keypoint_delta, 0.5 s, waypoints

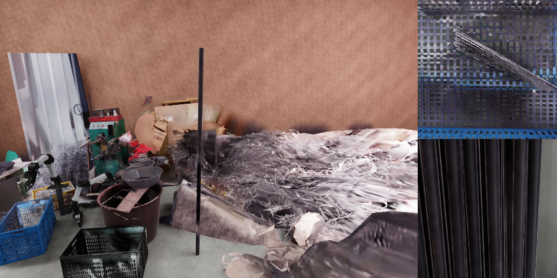R -1567 1581 2236, 9 99 8, -88 12 -47, 38. L -1893 1047 2015, -34 92 -21, -45 3 89, 95. Camera 1608, 0 24 97, 100 0 0

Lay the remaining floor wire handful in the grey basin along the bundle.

R471400485455506470521495508 L500500500
